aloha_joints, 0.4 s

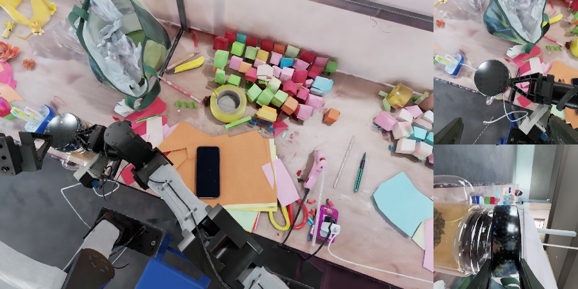R joints 65 133 96 24 -28 -96, 202 392 183, -7 98 -18, -1 18 98, 32. L joints 69 69 95 -93 27 45, 146 394 336, 56 16 -81, 30 -95 1, 92. Camera 144 1 768, 26 9 -96, 34 -94 0
[1.205, 1.200, 1.660, -1.623, 0.477, 0.789, 1.00, 1.136, 2.315, 1.683, 0.423, -0.494, -1.671, 0.34]

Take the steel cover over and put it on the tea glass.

[1.205, 1.200, 1.660, -1.623, 0.477, 0.789, 1.00, 1.129, 2.314, 1.658, 0.438, -0.520, -1.679, 0.20]
